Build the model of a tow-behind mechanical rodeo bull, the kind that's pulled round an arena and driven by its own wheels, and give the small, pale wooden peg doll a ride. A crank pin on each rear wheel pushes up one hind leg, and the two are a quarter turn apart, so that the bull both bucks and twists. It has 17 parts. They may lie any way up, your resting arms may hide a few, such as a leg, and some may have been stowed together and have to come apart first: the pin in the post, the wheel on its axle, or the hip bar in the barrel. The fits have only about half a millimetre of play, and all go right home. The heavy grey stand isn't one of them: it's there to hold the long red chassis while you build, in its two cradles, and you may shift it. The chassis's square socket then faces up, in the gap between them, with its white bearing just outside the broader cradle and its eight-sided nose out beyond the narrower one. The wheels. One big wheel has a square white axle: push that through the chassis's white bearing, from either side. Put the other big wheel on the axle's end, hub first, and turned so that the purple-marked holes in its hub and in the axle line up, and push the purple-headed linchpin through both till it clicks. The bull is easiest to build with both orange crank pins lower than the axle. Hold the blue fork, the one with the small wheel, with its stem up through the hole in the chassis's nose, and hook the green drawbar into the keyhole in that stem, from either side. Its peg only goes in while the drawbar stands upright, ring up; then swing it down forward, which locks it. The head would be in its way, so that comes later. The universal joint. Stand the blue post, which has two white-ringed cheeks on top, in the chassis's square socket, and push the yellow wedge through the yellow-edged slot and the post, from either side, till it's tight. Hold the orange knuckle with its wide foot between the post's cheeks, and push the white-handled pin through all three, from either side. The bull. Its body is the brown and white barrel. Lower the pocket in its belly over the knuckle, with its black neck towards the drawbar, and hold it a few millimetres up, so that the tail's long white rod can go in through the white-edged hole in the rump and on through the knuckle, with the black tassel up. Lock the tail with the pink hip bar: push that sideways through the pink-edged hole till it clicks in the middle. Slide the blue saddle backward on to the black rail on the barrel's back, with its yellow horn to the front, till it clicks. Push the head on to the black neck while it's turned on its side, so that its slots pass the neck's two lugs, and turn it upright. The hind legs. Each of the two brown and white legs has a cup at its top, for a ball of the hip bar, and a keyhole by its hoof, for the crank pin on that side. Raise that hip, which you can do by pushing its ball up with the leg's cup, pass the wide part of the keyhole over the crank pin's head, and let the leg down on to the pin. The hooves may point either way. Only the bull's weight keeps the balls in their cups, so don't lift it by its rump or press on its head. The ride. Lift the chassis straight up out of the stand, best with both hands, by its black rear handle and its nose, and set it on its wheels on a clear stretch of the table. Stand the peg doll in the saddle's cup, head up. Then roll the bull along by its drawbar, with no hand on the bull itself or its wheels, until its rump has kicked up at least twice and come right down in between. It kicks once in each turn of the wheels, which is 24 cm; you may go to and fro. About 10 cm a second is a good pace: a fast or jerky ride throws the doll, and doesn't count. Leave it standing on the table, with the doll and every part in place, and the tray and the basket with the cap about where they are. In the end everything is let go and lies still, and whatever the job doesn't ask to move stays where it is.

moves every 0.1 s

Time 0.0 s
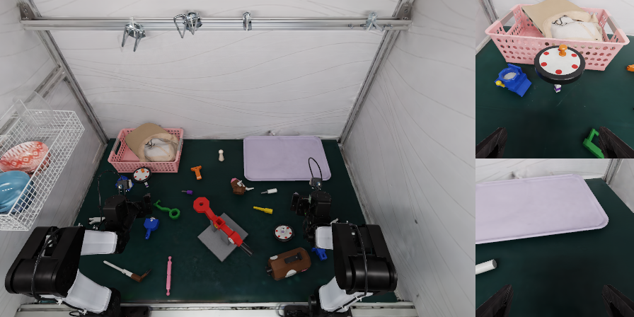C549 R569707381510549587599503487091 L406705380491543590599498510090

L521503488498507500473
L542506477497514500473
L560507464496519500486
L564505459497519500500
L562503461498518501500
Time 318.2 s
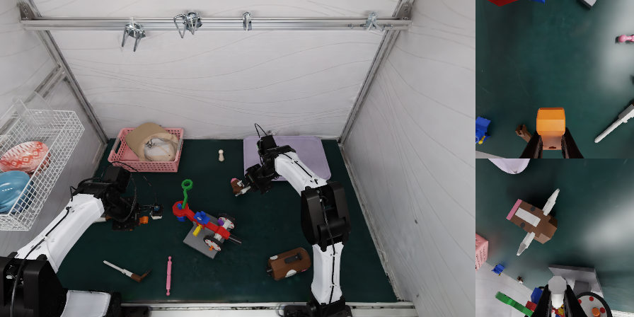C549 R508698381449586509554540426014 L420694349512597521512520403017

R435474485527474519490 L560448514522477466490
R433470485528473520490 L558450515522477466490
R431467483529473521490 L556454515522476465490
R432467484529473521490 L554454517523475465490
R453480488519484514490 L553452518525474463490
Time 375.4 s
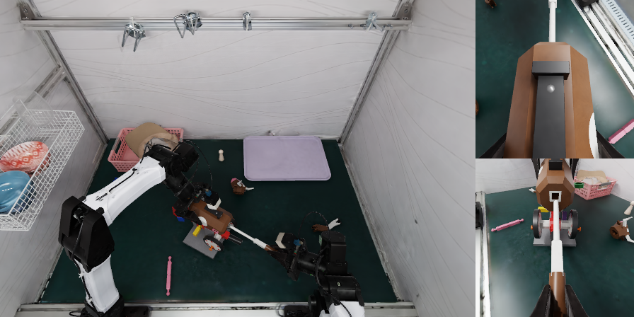C549 R525688322417535545547498588016 L477681347552582474454501411068

R500498500
R500498500498501500490
R501499500495503499490
R499499500497502499490
R497499499499500500490
R498500499
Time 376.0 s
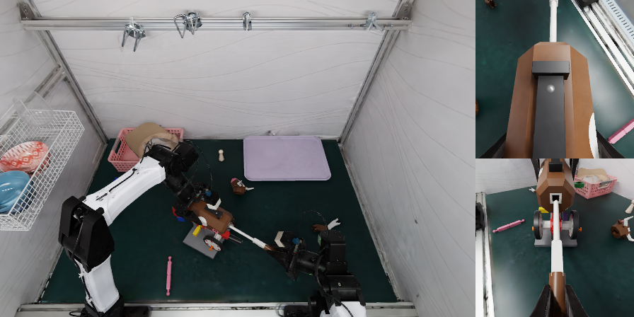C549 R524687322418536544547500588016 L477681347552582474454501411068

hold
hold
hold
R499498505503502500490
R498496509503503500490
R498499505502501500490
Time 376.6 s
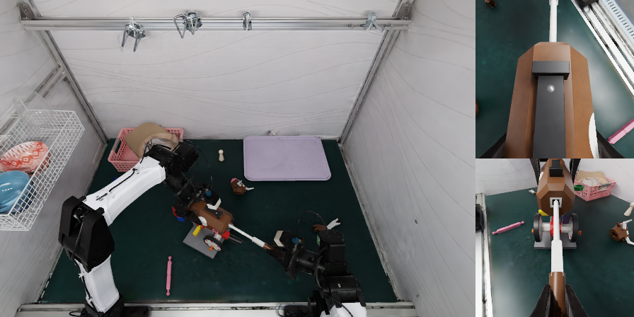C549 R524686322418535545548499588016 L477681347552582474454501411068

R499503501500500500490
R500503501
R500503502
R498503502
R497503501
R497503500
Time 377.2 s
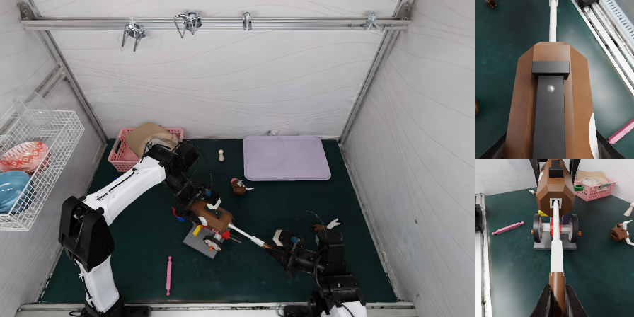C549 R523686323418535545547499588016 L477681347552582474454501411068

R499503501
R500503501
R500503501
R500503501
R500503501
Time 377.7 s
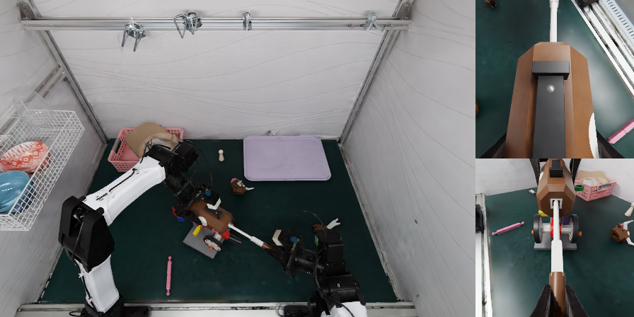C549 R523686323418535545547499588016 L477681347552582474454501411068

R500503501
R500503500
R500502500
R500502499
R500502499
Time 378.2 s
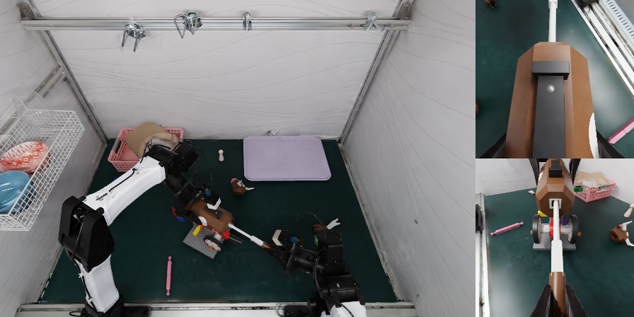C549 R523686323418535545548498588016 L477681347552582474454501411068

R500502499
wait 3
R499499503500501500490
R497498508500503500490
R492494514501505500490
R488490520502506501490
R484488523503507502490
